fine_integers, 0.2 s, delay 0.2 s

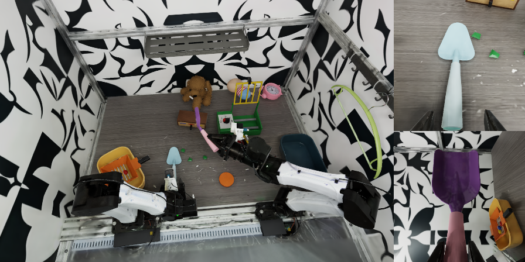R 224 -21 277, 58 81 -2, 0 -3 -100, 23. L 145 142 60, 84 -2 -54, 1 -100 5, 49. Camera -181 50 940, 56 -3 -83, -8 -100 -2
22375,-2060,27730,-15432,4831,-4954,2270,14463,14238,5970,27168,508,14868,4881

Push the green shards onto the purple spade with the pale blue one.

22379,-2064,27704,-15447,4820,-4968,0,14514,14907,5640,27185,351,15834,4904
